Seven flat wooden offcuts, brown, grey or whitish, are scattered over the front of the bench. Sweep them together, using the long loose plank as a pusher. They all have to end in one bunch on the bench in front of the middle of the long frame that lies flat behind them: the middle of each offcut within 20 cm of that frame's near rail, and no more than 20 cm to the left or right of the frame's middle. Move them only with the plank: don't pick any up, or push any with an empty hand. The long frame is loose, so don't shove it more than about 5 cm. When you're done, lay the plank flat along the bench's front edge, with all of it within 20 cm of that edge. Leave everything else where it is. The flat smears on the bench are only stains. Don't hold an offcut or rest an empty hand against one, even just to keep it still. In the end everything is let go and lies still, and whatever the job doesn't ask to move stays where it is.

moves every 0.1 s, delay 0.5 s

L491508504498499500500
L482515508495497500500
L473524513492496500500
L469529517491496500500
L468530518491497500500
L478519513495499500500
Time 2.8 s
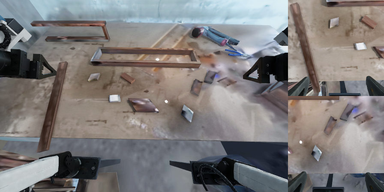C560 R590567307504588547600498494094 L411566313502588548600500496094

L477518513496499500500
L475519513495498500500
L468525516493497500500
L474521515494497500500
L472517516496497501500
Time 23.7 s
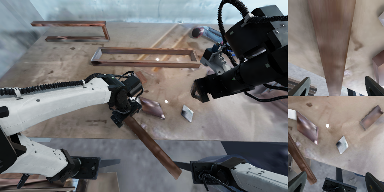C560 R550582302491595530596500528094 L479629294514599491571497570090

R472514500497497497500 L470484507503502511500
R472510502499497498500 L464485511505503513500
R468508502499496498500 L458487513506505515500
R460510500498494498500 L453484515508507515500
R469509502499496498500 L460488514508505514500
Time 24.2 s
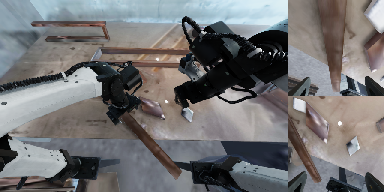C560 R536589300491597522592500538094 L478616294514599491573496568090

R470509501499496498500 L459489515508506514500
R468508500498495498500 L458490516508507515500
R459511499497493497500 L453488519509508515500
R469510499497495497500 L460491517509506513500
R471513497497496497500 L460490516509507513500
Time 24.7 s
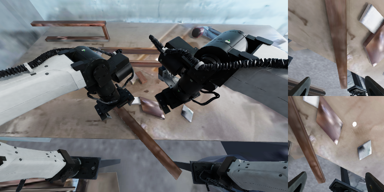C560 R522595298492599515588500548094 L470605295510599496580495560090

R470513496497495497500 L459489517509508513500
R461515495496493497500 L455486520511508514500
R470513495496495497500 L462490518509506513500
R472516494495495497500 L462489518509507513500
R472517493495495497500 L460488519510508512500
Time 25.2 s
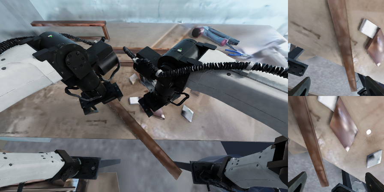C560 R509601298494599511583499556094 L459597298504600504587495549090

R465520493495493496500 L455485521511508512500
R474518490494494496500 L463489518509506511500
R478521489494494495500 L463487519510507511500
R480523489494494494500 L461487520510508512500
R474528490494492494500 L456484522511508512500
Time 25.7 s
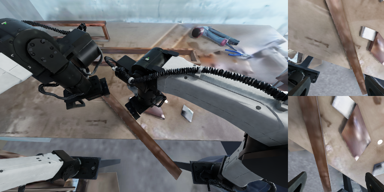C560 R496606298496600508578498562094 L449590300501599513593494537090

R479537488494493494500 L454479523513510511500
R488542488494494494500 L454478524513511510500
R494540491495496496500 L456479523512511509500
R497536494496497497500 L462482523511511508500
R499534494496497497500 L469485523509511506500
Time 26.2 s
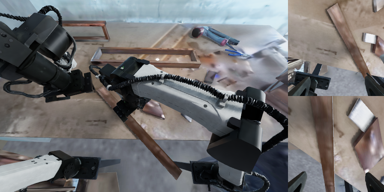C560 R483614298496600506574499568094 L438582303500597524597494524090

R500529493497498497500 L474487523509510504500
R501525493497498497500 L478489523508508503500
R501521493497498497500 L482493522507506503500
R502517493497498497500 L484494522507504502500
R503515492497498497500 L485496522506502502500
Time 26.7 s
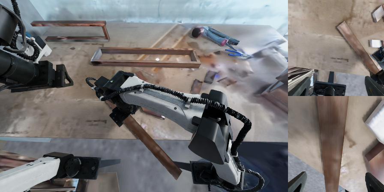C560 R478626296499600503570499571094 L422573306498593537599498510090

R504514492496498496500 L484496522506501502500
R504513492496498496500 L484496522506500502500
R503511492496498496500 L484497522505499501500
R503511492496498496500 L483497523505499501500
R503511492496498496500 L485499522504498501500
